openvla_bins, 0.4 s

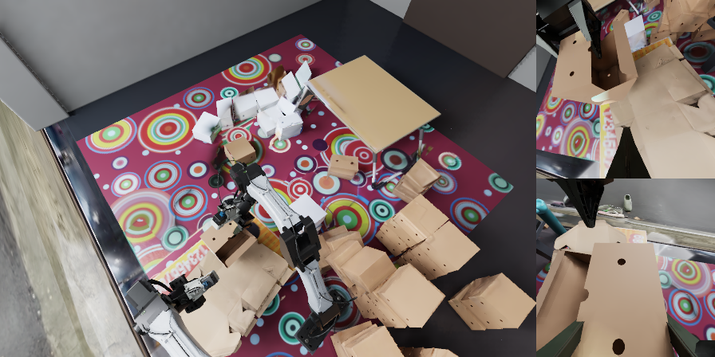R -140 168 933, -54 77 33, -72 -63 29, 67. L -197 308 856, 42 -21 88, 55 83 -6, 0. Camera 1260, 0 -51 -86

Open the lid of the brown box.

126 137 134 127 130 126 181 128 128 128 128 128 128 0
